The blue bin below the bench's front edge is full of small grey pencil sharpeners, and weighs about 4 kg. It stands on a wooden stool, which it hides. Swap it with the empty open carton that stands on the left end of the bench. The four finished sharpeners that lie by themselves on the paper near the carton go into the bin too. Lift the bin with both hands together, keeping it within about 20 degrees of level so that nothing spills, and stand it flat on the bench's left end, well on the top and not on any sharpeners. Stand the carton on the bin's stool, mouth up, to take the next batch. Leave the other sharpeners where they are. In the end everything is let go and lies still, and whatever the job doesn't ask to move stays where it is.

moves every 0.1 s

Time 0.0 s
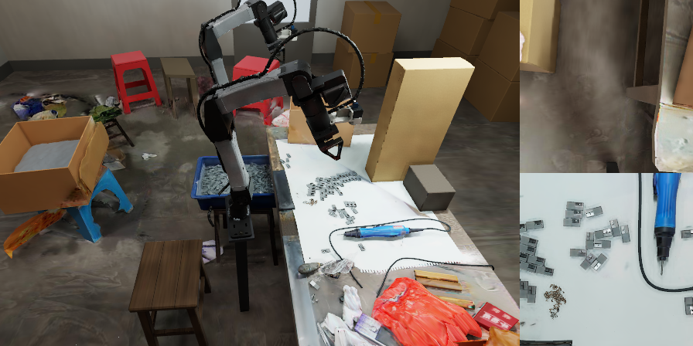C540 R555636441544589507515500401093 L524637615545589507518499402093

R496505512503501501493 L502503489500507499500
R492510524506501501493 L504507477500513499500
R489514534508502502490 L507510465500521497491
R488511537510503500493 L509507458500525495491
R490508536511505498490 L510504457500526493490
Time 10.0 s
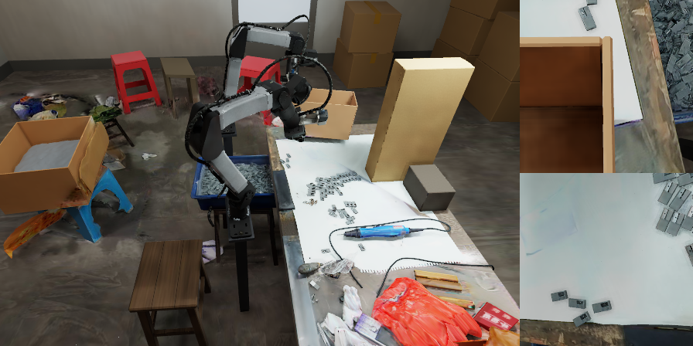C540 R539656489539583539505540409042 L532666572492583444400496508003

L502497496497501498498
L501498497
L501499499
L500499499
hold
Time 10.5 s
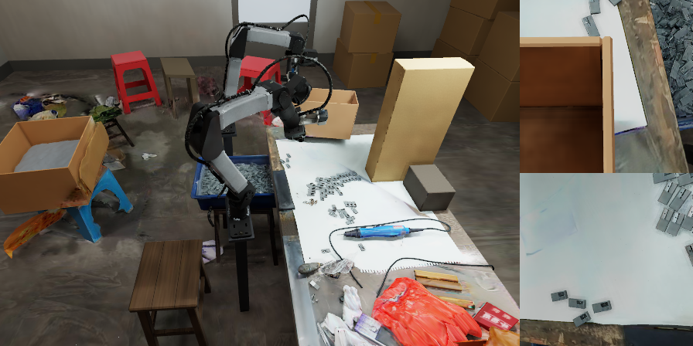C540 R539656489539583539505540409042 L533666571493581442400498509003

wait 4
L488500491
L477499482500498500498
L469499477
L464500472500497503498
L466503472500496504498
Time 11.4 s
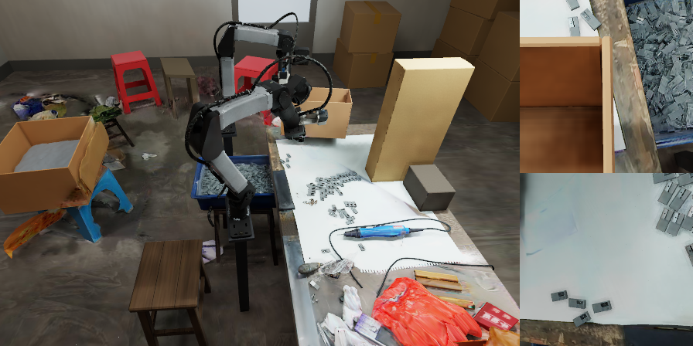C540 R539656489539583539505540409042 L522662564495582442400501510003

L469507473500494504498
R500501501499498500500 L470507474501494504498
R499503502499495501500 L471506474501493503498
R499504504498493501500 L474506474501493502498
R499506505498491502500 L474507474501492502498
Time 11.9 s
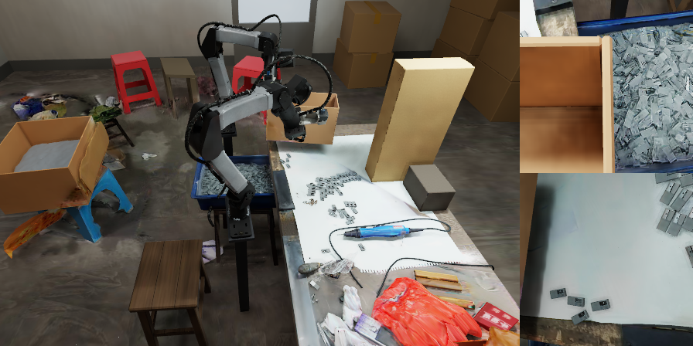C540 R539656489538584540509539409042 L506661552495581441400500509003

R499507506497490502500 L475507475502492502498
R499508506497489503500 L478508476503491502498
R499507507497488503500 L479509478504491501498
R499507508497487503500 L480510480505490499498
R498507508496486502500 L482511481505489498498
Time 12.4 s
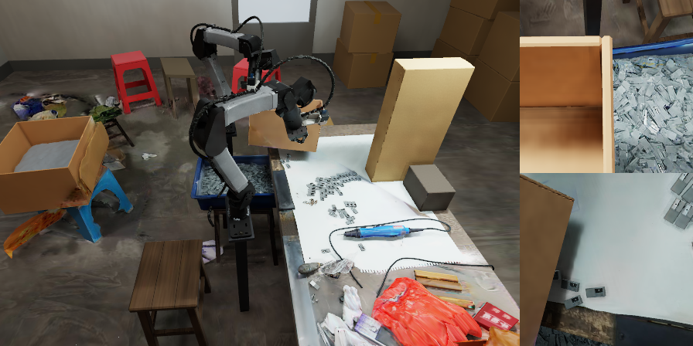C540 R538659491530586541519536409042 L489660541490579440401495510003

R497507508496485502500 L482510483505489497498
R497507508496485502500 L484510483505488496498
R497507508497485502500 L486510483505488495498
R497508508496486503500 L486510483504487495498
R497508507496486503500 L487510484504487494498
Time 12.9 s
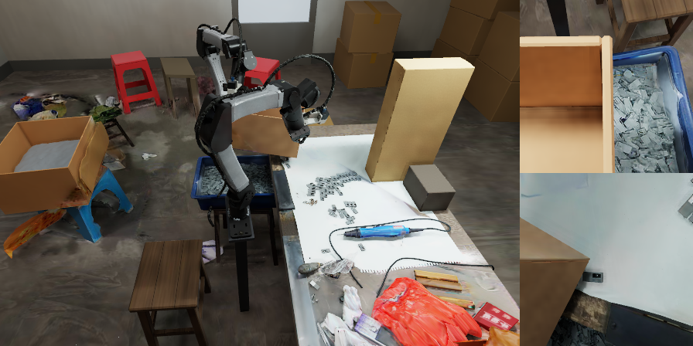C540 R537662494522589541534533412042 L471660536486581442401492512003

R497508507496486503500 L488509484503486493498
R496508507496485502500 L488508484502486492498
R496508507496485503500 L487508483501485492498
R496508508496485503500 L488507482500485491498
R495508508496485503500 L488508481499485491498
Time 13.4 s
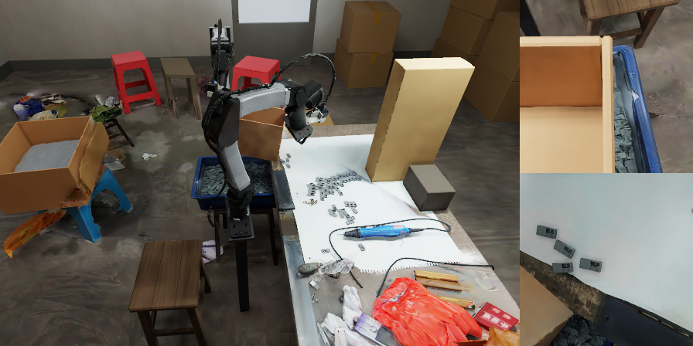C540 R537664496514591540547529417042 L452661534483582446402490516003

R494509508496485503500 L488508479498484490498
R494509507496485502500 L488508477498484490498
R494509508496485502500 L487510474498485490498
R493509509496484503500 L486510471497486490498
R493509509496485503500 L486507469495487490498
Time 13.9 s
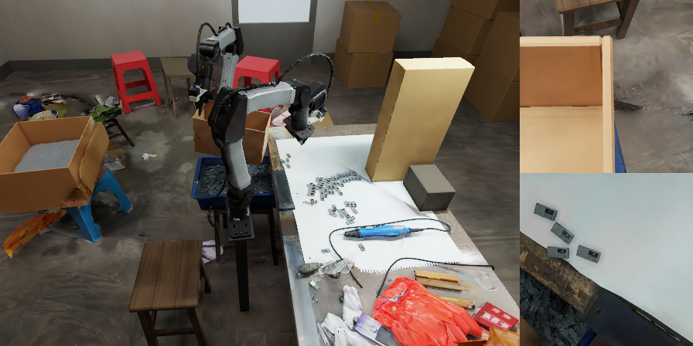C540 R536667498507593537560526424042 L436664533482585451402490518003

R493510509496485503500 L483504466493488490498
R492510508495485503500 L482502463491490490498
R493509508495485503500 L480502462490491491498
R493509508495485502500 L480503461490492491498
R493510507495485502500 L479505461490493491498
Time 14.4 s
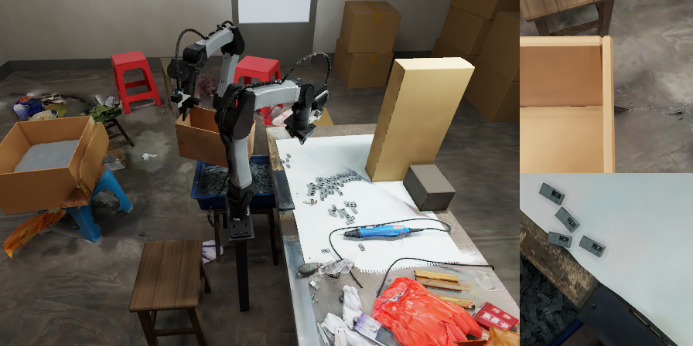C540 R535669501501594533572522434042 L421667528480586453403490523003

R492511506495485502500 L478506461490494491498
R493511506494485502495 L477507461489496491498
R494511506494485502495 L476508460489497491498
R494511506494485502500 L476509459489498491498
R494511505494486501500 L477511457489499492498
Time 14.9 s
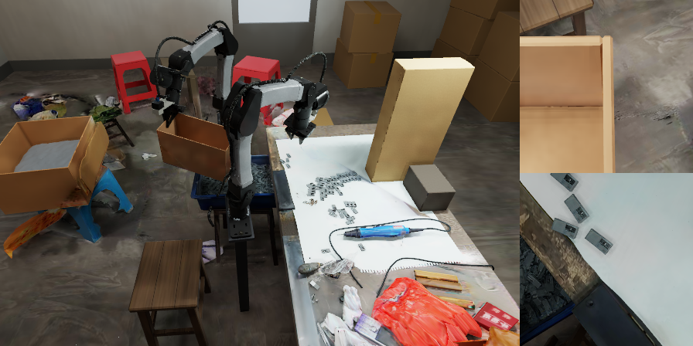C540 R534672504496596529582520446037 L405671521475586454406490532003

R494511504493486501500 L477514456489500492498
R494511504493486501500 L477515457489501492498
R494511504493486501500 L478519455490504492498
R494512503493486501500 L479522454490506493498
R494512503493486501500 L482523452489507494498
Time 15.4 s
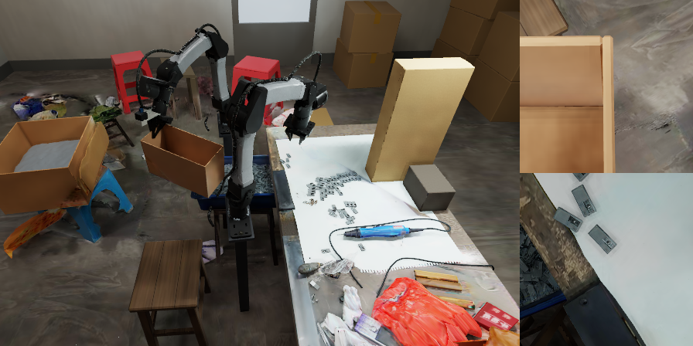C540 R533675506493597524590516459037 L393678512470585457410491543003

R494512503493486501500 L487527451489508494498
R494512503493486501500 L493528447489508495498
R494512503493486501500 L497529444488507495498
R494512503493486500500 L501530443488507495498
R494512503493486500500 L503531444488508495498
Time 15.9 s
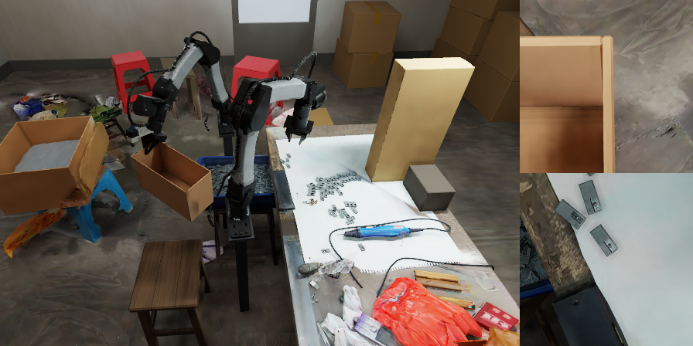C540 R532677508493598518596512474037 L388689500462584461419490558002

R493512502492486500500 L505530444488508495498
R494512503492486500500 L508531444488509496498
R494513503493486500500 L509533444488509496498
R494513502493486500500 L509533446488509496498
R494513501493486500500 L508534446488510496498
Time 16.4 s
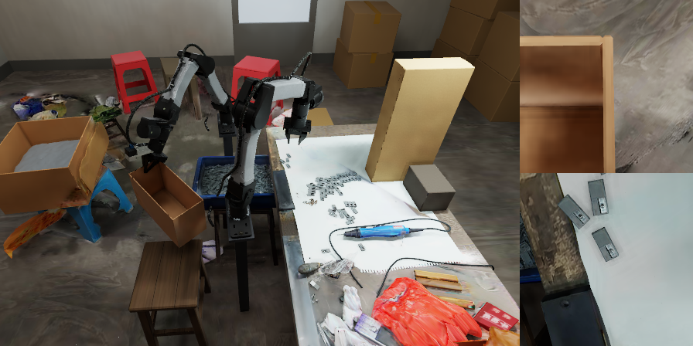C540 R531680510493599513599508489037 L388701486454582466429490570002

R495513502493486500500 L508535447488510496498
R495513503493487500500 L508534447488510496498
R495513503493487499500 L509536448488510496498
R495512503493486499500 L510537449489510496498
R495512503493486499500 L510538451490510496498
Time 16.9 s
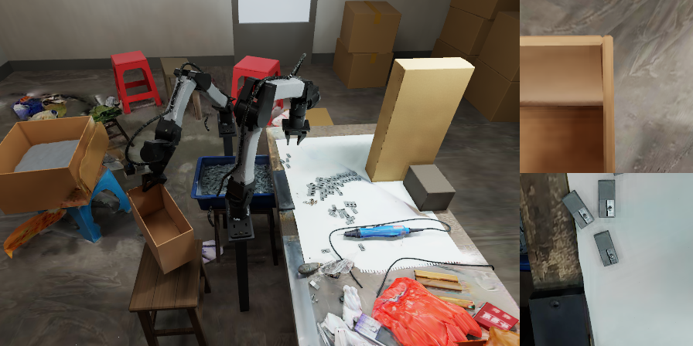C540 R530683512495600508600504505037 L389712471447579470442492581002

R496513504493486499500 L510541453491510496498
R495514503493487499500 L511544458492510496498
R495514503494487499500 L512546462493510496498
R496515503494487498500 L513549472495508495498
R497516503494488498500 L513548480496505494498
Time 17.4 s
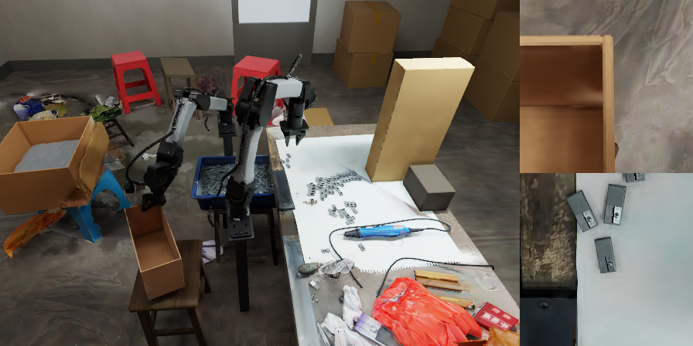C540 R529686514498600503598501520037 L389724458441576474455495589002

R496517502494489499500 L512544486497503494498
R496516500495492500500 L510535488497501494498
R495519499495494501500 L512528490496499493498
R495522497495495501500 L515523491496497493498
R493525496494496502500 L516521491496496492498
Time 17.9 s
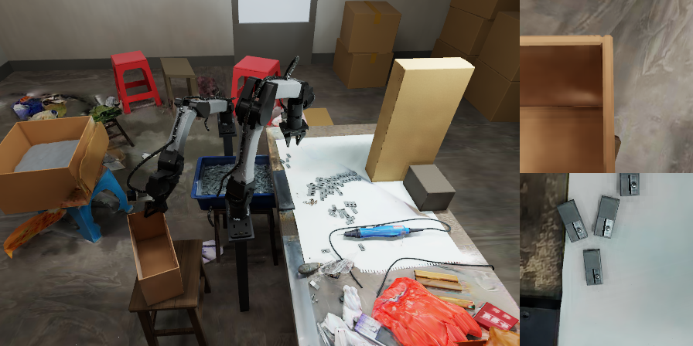C540 R530688515502600503596497528037 L390731458441577478458494591002

R492525495494496503495 L517522491497495492498
R493524496494497503495 L519523492497495491498
R493523495494497502500 L520524493498495490498
R492523495494497502500 L521525493498494489498
R491522494494497503500 L522525493498494489498
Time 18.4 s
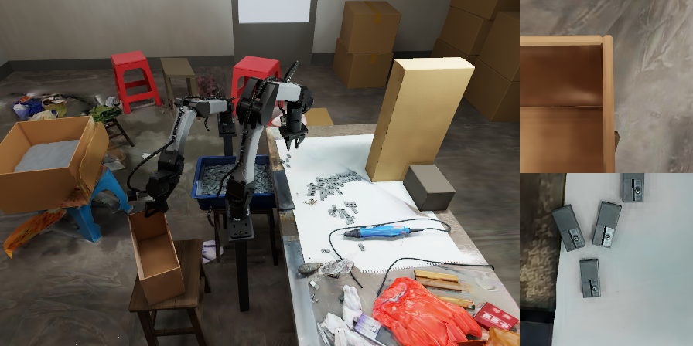C540 R530692516502600503595497530033 L390731459442578479458494591002

R492519494494498503500 L521524492497494490498
R492517494494499503500 L519523491497495491498
R492515493494499503500 L518522491497495492498
R491515493494499503500 L518522492497495492498
R491515492494499504500 L518522491497495492498
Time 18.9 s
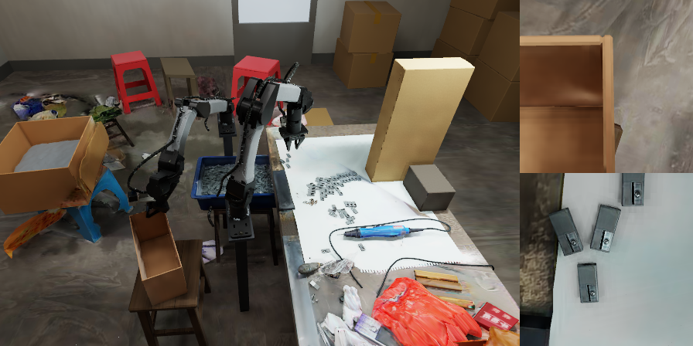C540 R530693516503600503595496531033 L392732459444580478457495590002

R491514492494499504500 L516521492497495492498
R493512493495499503500 L513519494497496493498
R494507495497499502500 L509514496498497495498
R496502496 L504507498499498497498
R498500498 L502504499
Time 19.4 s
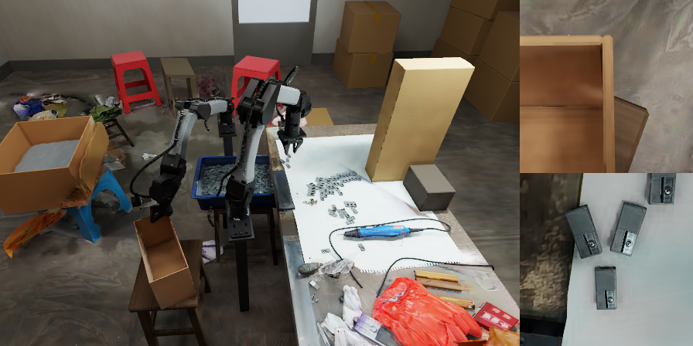C540 R528697515500600499595500532033 L395737457449582474454500589002

hold
hold
hold
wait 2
R500512502 L500500501501500500540
R499524504500499500500 L500500501501500500540
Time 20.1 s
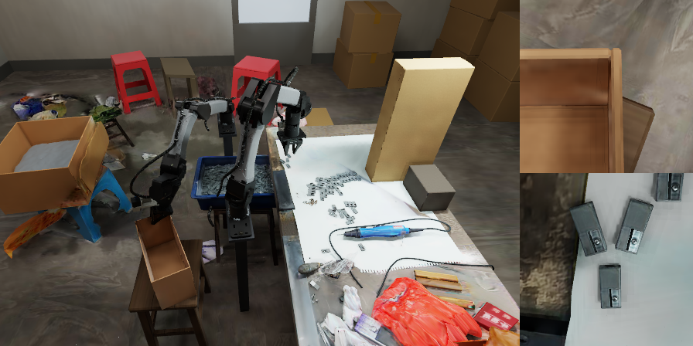C540 R528698514500600498595501532033 L396737455450582472454503589028

R499535506 L499501503502500500529
R501541508 L500503507504500500500
R504537509502499498500 L500503508504500500500
R506530510504499498500 L500503508504501500500
R507524511504500497500 L502490509504501500500
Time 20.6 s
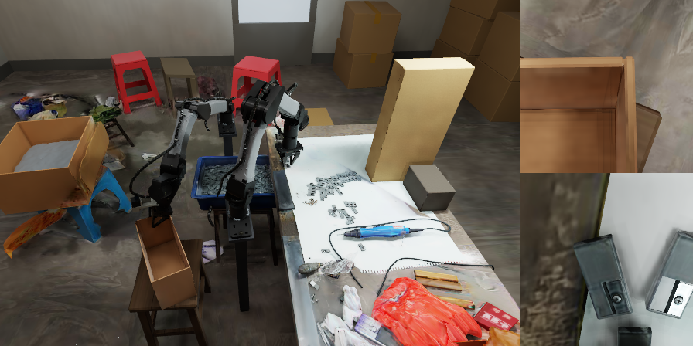C540 R526712513498600495594504533033 L396736455451582471454503588044

R506522511504500497500 L503477509504501501500
R505515509503500498500 L506461509
R504511507 L507446508500500501500
R504511507 L509434506
R504511507 L506446504
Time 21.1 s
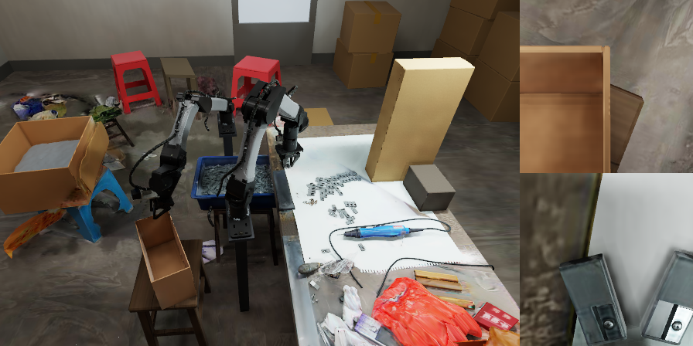C540 R526714513499600496594503533032 L398725458451583473453501588044

R504511507502500499467 L512458513500498501500
R504511507503500499467 L518472526503496499500
R500510504501500500488 L525480537505494498500
R499510502500500501489 L527477534502492497500
R496500501500500501489 L528474530499490497500
